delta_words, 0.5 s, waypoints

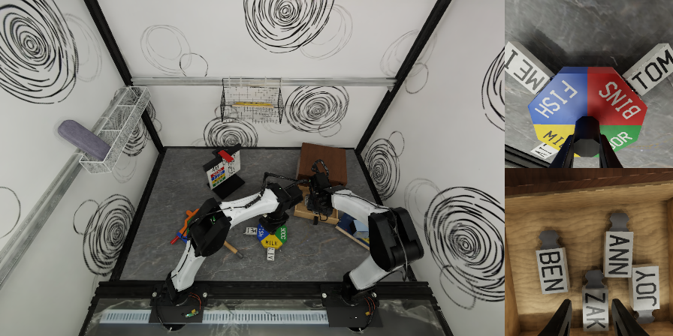R 296 843 474, 11 93 35, 95 0 -30, 38. L 88 819 364, 0 100 0, 78 0 63, 26. Camera 894, 1 77 64, 100 -1 0

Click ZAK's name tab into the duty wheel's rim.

R down 17 near 4 tipnear 2 ccw 1 tipleft 1 close 1 L left 1 down 3 near 1 tipnear 1 tipleft 1 close 7
